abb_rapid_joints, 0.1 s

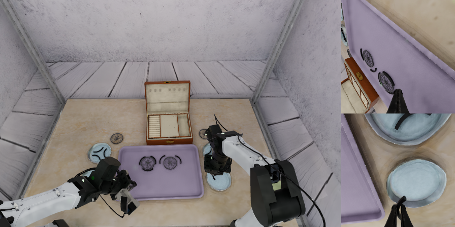R joints 13 90 57 -57 -1 21, 249 -245 65, -1 1 -100, -15 -99 -1, 7. L joints -40 69 26 -8 13 106, 204 86 63, 33 -56 -76, -38 66 -65, 0. Camera -120 -51 869, 66 -2 -75, -1 -100 1
T_ROB_R: MoveAbsJ [13.3,89.5,56.6,-57.1,-1.1,21.2], vmax, fine, tool0;
T_ROB_R: g_MoveTo 7.1;
T_ROB_L: MoveAbsJ [-39.7,69.1,26.0,-7.7,13.3,105.9], vmax, fine, tool0;
T_ROB_L: g_MoveTo 0.0;

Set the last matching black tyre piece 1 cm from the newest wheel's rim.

T_ROB_R: MoveAbsJ [20.0,93.2,61.1,-58.3,-0.4,14.0], vmax, fine, tool0;
T_ROB_R: g_MoveTo 3.5;
